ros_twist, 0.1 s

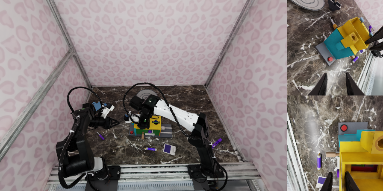R 223 74 166, -1 19 -98, 100 -8 -2, 18. L 252 234 166, 24 -78 -58, -58 -59 56, 33. Camera -140 64 874, 66 -1 -75, -2 -100 0

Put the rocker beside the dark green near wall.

right_twist: {linear: {x: 0.110, y: 0.010, z: 0.148}, angular: {x: 0.37, y: -0.29, z: -0.52}}
right_gripper: {position: 0.021}
left_twist: {linear: {x: 0.000, y: 0.000, z: 0.000}, angular: {x: 0.00, y: 0.00, z: 0.00}}
left_gripper: {position: 0.034}
